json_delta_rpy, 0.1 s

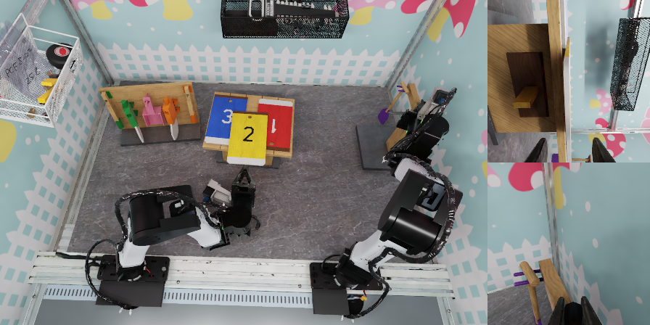R 444 -520 249, 92 -39 -6, -39 -92 0, 14. L 261 -9 138, 100 -4 0, 0 -1 100, 37. Camera -139 -19 922, 48 2 -87, 4 -100 0

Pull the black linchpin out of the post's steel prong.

{"right": {"position": {"x": 1.1, "y": -0.9, "z": -1.8}, "grip": 0.14}, "left": {"grip": 0.39}}
